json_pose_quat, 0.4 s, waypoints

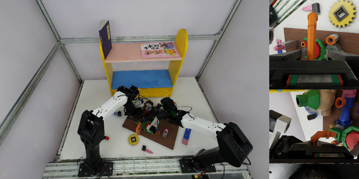R 264 -5 149, 20 84 -50, -29 -43 -85, 14. L 233 37 155, -31 -42 -85, 38 77 -51, 45. Camera -118 62 877, 65 -1 -76, -3 -100 -2
{"right": {"position": [0.264, -0.005, 0.149], "rotation": [0.501, -0.847, 0.178, -0.011], "gripper": 0.014}, "left": {"position": [0.233, 0.037, 0.155], "rotation": [0.105, -0.232, -0.934, 0.249], "gripper": 0.045}}

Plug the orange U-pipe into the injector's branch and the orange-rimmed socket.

{"right": {"gripper": 0.000}, "left": {"position": [0.232, 0.028, 0.150], "rotation": [0.086, -0.236, -0.934, 0.255], "gripper": 0.046}}
